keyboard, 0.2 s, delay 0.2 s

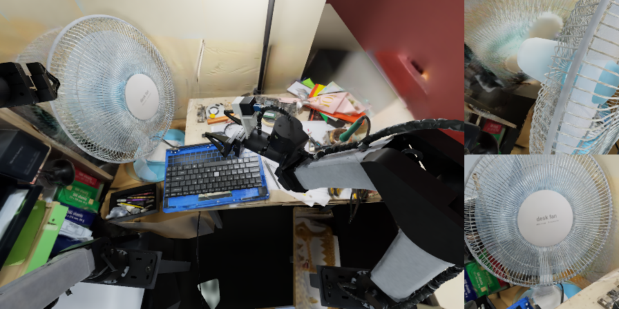R -50 401 326, -88 -4 48, 47 12 87, 92. L -418 251 312, -27 59 76, 96 7 28, 93. Camera 588, -3 86 50, 100 4 0

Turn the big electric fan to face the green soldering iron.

L> f1 x1
